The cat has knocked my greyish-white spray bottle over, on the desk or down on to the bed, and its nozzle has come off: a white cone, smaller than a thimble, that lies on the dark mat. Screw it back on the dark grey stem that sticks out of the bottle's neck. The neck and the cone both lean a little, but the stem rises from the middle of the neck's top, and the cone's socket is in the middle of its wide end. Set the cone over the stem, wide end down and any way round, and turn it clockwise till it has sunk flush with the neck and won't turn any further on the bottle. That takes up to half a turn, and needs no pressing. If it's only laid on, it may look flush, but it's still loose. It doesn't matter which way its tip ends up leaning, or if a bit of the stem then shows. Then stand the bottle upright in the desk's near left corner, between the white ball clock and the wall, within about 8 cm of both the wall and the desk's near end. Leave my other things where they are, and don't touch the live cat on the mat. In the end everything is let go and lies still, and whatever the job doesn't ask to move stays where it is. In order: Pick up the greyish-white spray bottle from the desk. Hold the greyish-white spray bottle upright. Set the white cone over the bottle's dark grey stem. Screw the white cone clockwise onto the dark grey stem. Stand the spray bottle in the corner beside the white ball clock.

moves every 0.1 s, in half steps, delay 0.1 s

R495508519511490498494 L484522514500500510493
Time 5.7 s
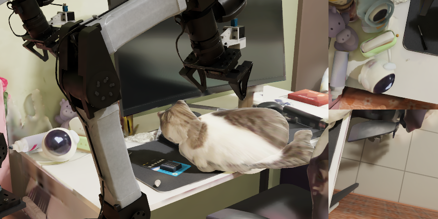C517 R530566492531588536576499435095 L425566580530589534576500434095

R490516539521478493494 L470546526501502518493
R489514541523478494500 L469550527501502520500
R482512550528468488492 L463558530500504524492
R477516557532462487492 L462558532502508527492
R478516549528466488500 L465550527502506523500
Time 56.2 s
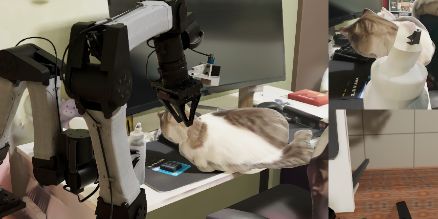C517 R510584499520597514558500418029 L481611529560501580580499440041

L478540511503480507490
L483536505503488507490
L489524502501494504490
L492524501
L494526501501498504490
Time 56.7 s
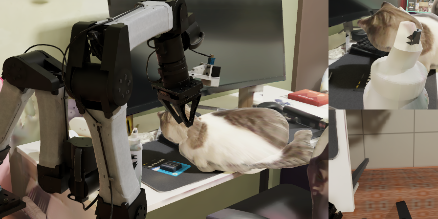C517 R511584499520597513558499418029 L479616530551501586586500449041

L494524499501498506490
L494518499
L494514499
L494512499503500507490
L494512499505500509490
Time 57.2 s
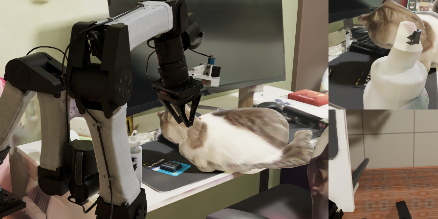C517 R511584499520597513558499418029 L479617530551501586586498449041

L494512501505500509490
L494510501503500507490
L496508501503500507490
L496506501
L496506501
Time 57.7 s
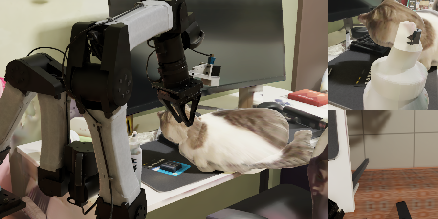C517 R511584499520597514558499418029 L478618530551501586586500449041

L496504501
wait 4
L500504500
L500508500
L500506500
L500506500
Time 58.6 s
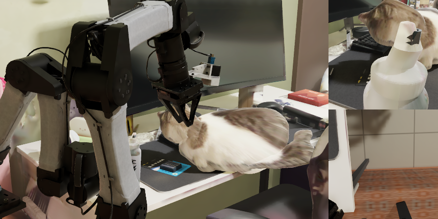C517 R511584499520597514558499418029 L478619530551501586586501449041

L502506500
L500506500
L502506500
L502506500
L502506500
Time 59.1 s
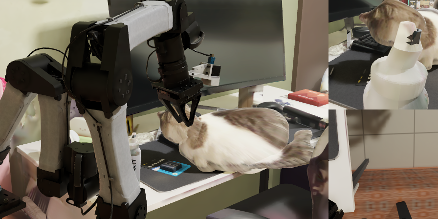C517 R511584499520597514558499418029 L478619530551501586586501449041

L502506500
L502506500
L502500500
L500494500
L500496500502500502528
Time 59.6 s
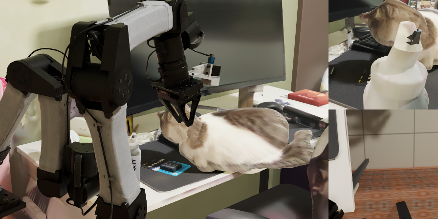C517 R511584499520597514558499418029 L478619530550501586586500450041

L500494502502500502528
L500492500500500500519
L500492500
L502490500
L502488500497500493500
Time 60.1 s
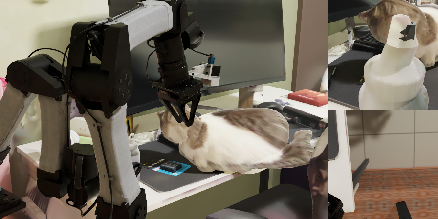C517 R511584499520597514558499418029 L478620530550502586586505450067

L504482501488508502500
L506474499478514511500
L504470499469518517500
L502490498467522527500
L500512502469524540500
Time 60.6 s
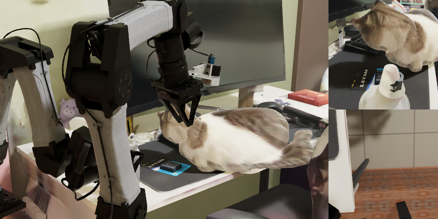C517 R511584499520597514558499418029 L479612529557510582582500443067

L497514504467524541500
L498508500467524539500
L501500496466524537500
L501494494466524535500
L501488492464524533500
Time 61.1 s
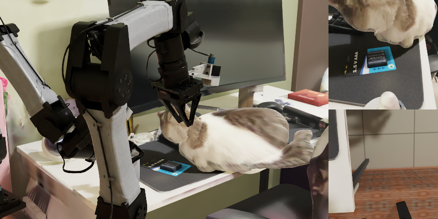C517 R511584499520597514558499418029 L480611530563538568572505431067

L500486490465524531500
L500484490465526531500
L498488489474520522500
L498492489486514514500
L498494489493508507500
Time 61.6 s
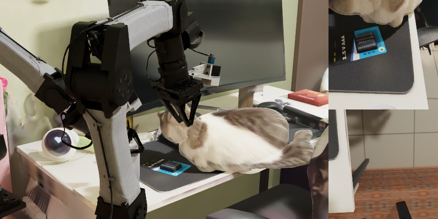C517 R511584499520597514558499418029 L480609530561560551563502423067

L501488494
L505482497
L508476499
L510476500499500494500
L508480501
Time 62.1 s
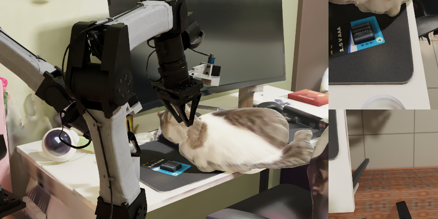C517 R511584499520597514558499418029 L480610529560564548561503421067

L504488501
hold
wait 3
L497502504
L497502506
L497502506502500500460
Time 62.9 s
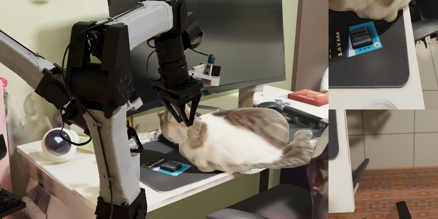C517 R511584499520597514558499418029 L480608529561563548561501421067

L497504504502500500460
L496504501500500500472
L498506500500500500488
L498506500500500500489
L498506500500500500489
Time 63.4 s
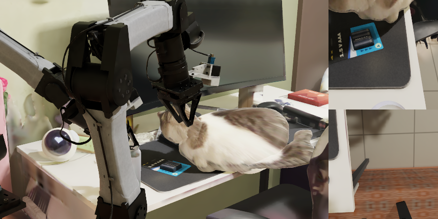C517 R511584499520597514558499418029 L480608529561563548561502421033

L493472505
L486438510500496500490
L463416530500484500490
L448400548501472496490
L434414560501462496490
L424436567502456500490
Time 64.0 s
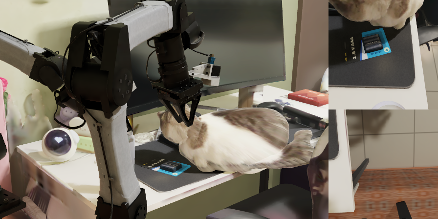C517 R511584499520597514558499418029 L475597533559563551565501424033

L425452565504456503490
L425452565504456501490
L425446565505456497490
L425440565505456495490
L425438563505456495490
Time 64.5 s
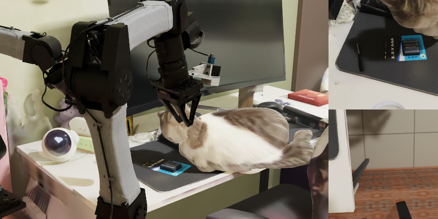C517 R511584499520597514558499418029 L462590544544565562581502441033

L423438563505456497490
L423440561506456499490
L423444563506456499490
L421446562506458499490
L421448562506458499490
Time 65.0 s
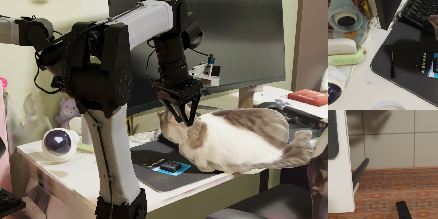C517 R511584499520597514558499418029 L449581555528565571593501463032

L421448562508460499490
L423452565508462499490
L427456563508464499490
L432460568507466497490
L440462571507468497490
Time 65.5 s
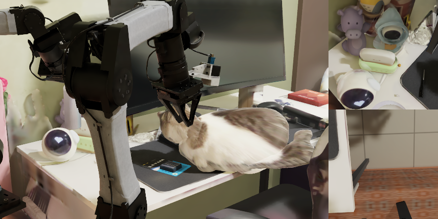C517 R511584499520597514558499418029 L435575567509565576599500488032

L448466571505472495490
L456472570507478493490
L462474571507480493490
L464476575507482493490
L478480559507488493490
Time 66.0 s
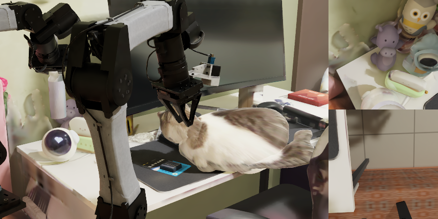C517 R511584499520597514558499418029 L422573581493564576599499511032

L478484559507488497490
L473486565506486499490
L464490575506482499490
L469486566508484499490
L473482569511486498490
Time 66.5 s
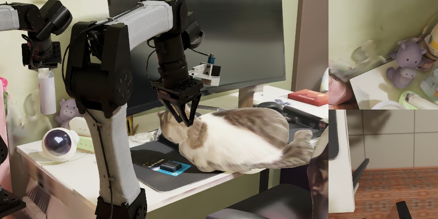C517 R511584499520597514558499418029 L412574592482564575597499525032

L472482574511484496490
L464482585513480494490
L477478569513484496490
L486496561515490494490
L491516557517490495490
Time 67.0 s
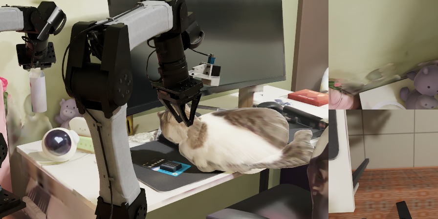C517 R511584499520597514558499418030 L403576603472564572593500537032

L494518550515492494490
L496544538511494498490
L503554529511498496490
L506558525511500496490
L503560519509500497490
